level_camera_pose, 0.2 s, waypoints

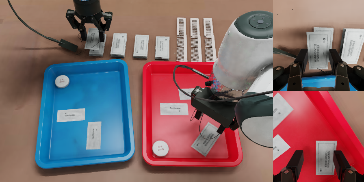R 195 657 291, 2 100 0, 78 -2 -62, 56. L -152 652 600, -3 100 2, 100 3 -6, 46. Camera 702, -1 86 51, 100 1 0
R549664323502600500578498438056 L462663400497600502600503494046

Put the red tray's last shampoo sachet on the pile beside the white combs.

R548663321501600500578499437056 L464662400499600500600501493035
